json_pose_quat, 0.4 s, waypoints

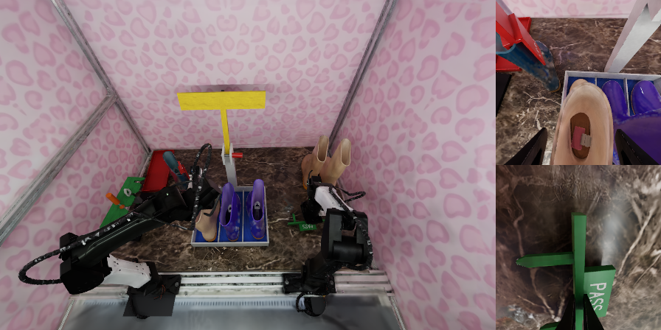R 240 -342 37, -7 0 -100, -99 -7 7, 8. L 257 105 263, 70 6 -71, 6 -100 -3, 67. Camera -112 -82 889, 63 1 -78, -1 -100 -2
{"right": {"position": [0.240, -0.342, 0.037], "rotation": [0.025, 0.732, -0.680, -0.026], "gripper": 0.008}, "left": {"position": [0.257, 0.105, 0.263], "rotation": [0.026, -0.925, -0.019, -0.378], "gripper": 0.067}}

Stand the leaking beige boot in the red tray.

{"right": {"position": [0.248, -0.370, 0.135], "rotation": [0.134, 0.865, -0.480, 0.056], "gripper": 0.000}, "left": {"position": [0.256, 0.104, 0.262], "rotation": [0.010, -0.927, -0.016, -0.374], "gripper": 0.066}}
